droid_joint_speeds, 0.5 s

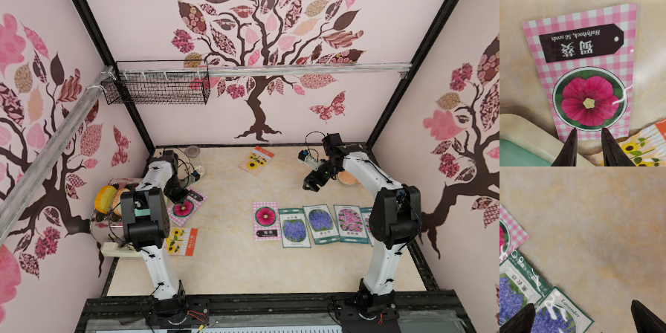R joints 9 113 96 -55 -16 -38, 436 -190 121, 25 32 -92, 76 -65 -2, 93. L joints 7 116 91 -63 -1 49, 384 354 62, 2 3 -100, -67 -74 -3, 25. Camera -119 67 888, 64 -1 -77, -2 -100 -1

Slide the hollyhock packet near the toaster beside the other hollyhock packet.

[0.00, 0.00, 0.00, 0.00, 0.00, 0.00, 0.00, 0.00, 0.00, -0.01, 0.01, 0.00, 0.00, 0.74]
